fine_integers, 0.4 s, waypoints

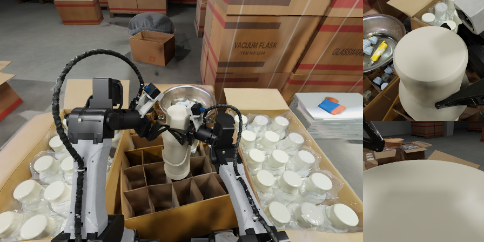R 347 -6 695, 51 86 -3, 86 -51 -5, 87. L 306 58 760, 55 -66 -51, -79 -61 -8, 92. Camera -80 -5 1142, 70 -3 -71, -2 -100 2
34721,-597,69489,-16290,-8789,-15363,8715,30645,5753,76032,21730,-11272,12827,9223

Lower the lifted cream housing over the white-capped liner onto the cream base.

34119,299,70081,-15851,-9176,-15544,4715,30260,5841,73887,22226,-10700,11432,9316
